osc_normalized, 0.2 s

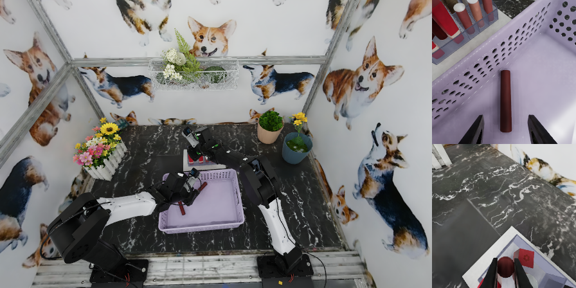R 500 65 99, 53 59 -61, 75 -66 1, 18. L 297 40 67, 54 -46 -71, -65 -76 0, 48. Camera -129 -44 889, 64 -2 -77, -3 -100 0

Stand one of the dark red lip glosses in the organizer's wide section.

[0.000, 0.002, 0.001, 0.000, 0.000, 0.000, 0.21, 0.011, -0.006, -0.016, 0.000, 0.000, 0.000, -0.03]
